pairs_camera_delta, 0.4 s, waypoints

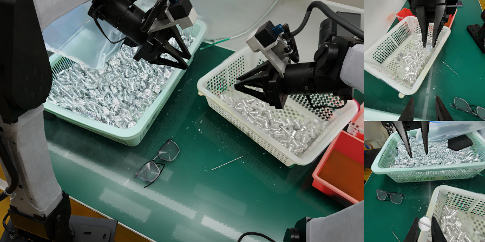R 123 -77 588, -81 -2 59, 45 -67 59, 15. L 4 -128 593, 79 50 35, -28 80 -53, 25. Camera 611, 0 -58 -82

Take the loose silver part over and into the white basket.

R: position x=+48 y=-12 z=+30 rotation rx=+0.4 ry=+8.1 rz=-2.5 grip=-4 | L: position x=-17 y=-22 z=+40 rotation rx=+0.7 ry=-12.3 rz=-1.2 grip=+1
